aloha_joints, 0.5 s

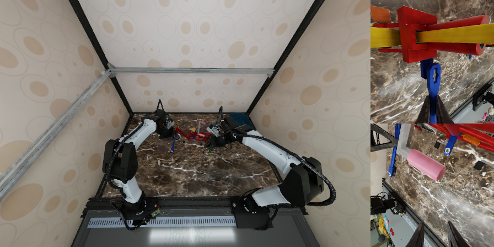R joints 23 88 70 -49 -36 14, 279 -80 182, 6 66 -75, 31 -72 -62, 31. L joints -15 105 84 -55 29 -12, 360 126 144, 9 -52 -85, -15 -85 51, 9. Camera -55 63 793, 65 -1 -76, -1 -100 1
[-0.265, 1.824, 1.468, -0.956, 0.499, -0.201, 0.10, 0.409, 1.540, 1.216, -0.852, -0.620, 0.238, 0.34]

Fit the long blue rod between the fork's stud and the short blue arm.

[-0.263, 1.824, 1.450, -0.940, 0.497, -0.203, 0.00, 0.409, 1.540, 1.216, -0.852, -0.620, 0.238, 0.34]
